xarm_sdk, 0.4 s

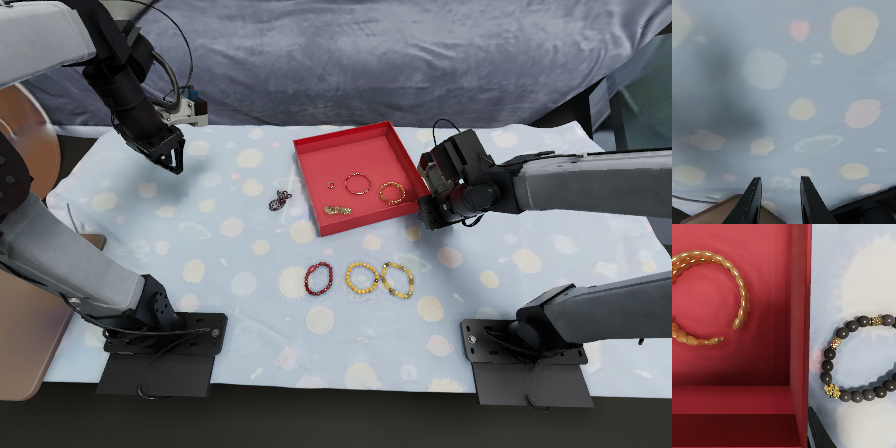R 254 -184 14, 37 12 -92, 33 -94 1, 30. L 290 338 120, -3 0 -100, -57 -82 1, 30. Camera -80 9 548, 50 1 -87, 2 -100 0
right.set_servo_cartesian([254.3, -183.9, 14.4, 179.4, -23.0, 19.5])
right.set_gripper_position(278)
left.set_servo_cartesian([290.3, 338.0, 119.9, 179.2, 1.4, -34.4])
left.set_gripper_position(272)

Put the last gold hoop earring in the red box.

right.set_servo_cartesian([254.3, -182.9, 14.5, 179.4, -23.0, 20.0])
right.set_gripper_position(0)
left.set_servo_cartesian([290.6, 337.9, 120.0, 179.2, 1.4, -34.4])
left.set_gripper_position(275)
